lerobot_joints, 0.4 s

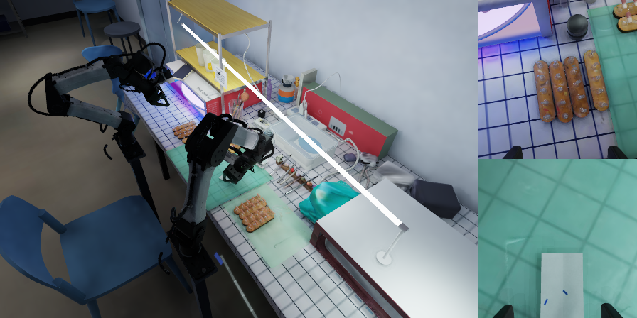R joints 20 111 68 -52 -33 -100, 269 -115 42, -25 50 -83, 88 47 1, 58. L joints -7 38 45 -59 2 3, 196 281 193, 61 -10 -79, -18 -98 -1, 56. Camera -133 -806 907, 39 60 -70, 84 -55 -1
{"right_j1.pos": 19.6, "right_j2.pos": 111.1, "right_j3.pos": 68.2, "right_j4.pos": -51.7, "right_j5.pos": -33.4, "right_j6.pos": -99.7, "right_grip.pos": 62, "left_j1.pos": -7.1, "left_j2.pos": 38.2, "left_j3.pos": 45.0, "left_j4.pos": -58.7, "left_j5.pos": 1.8, "left_j6.pos": 2.7, "left_grip.pos": 59}

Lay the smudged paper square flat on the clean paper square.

{"right_j1.pos": 21.3, "right_j2.pos": 114.5, "right_j3.pos": 66.7, "right_j4.pos": -46.0, "right_j5.pos": -33.6, "right_j6.pos": -97.1, "right_grip.pos": 62, "left_j1.pos": -7.1, "left_j2.pos": 38.2, "left_j3.pos": 45.0, "left_j4.pos": -58.7, "left_j5.pos": 1.8, "left_j6.pos": 2.7, "left_grip.pos": 59}
